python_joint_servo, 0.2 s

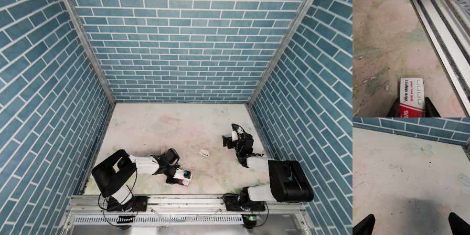R joints 0 80 21 32 -2 -10, 368 -301 89, 88 3 -47, 11 -99 13, 94. L joints -50 91 32 -6 37 50, 111 17 19, -24 -65 -72, -95 33 2, 31. Camera -133 65 884, 63 -1 -77, -1 -100 1
right.servo_j([-0.005, 1.403, 0.372, 0.550, -0.032, -0.174])
right.gripper.move(0.094)
left.servo_j([-0.865, 1.587, 0.562, -0.103, 0.646, 0.875])
left.gripper.move(0.031)

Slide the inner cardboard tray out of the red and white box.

right.servo_j([0.119, 1.316, 0.384, 0.445, -0.140, -0.473])
left.servo_j([-0.874, 1.394, 0.400, 0.030, 0.510, 0.595])
left.gripper.move(0.030)
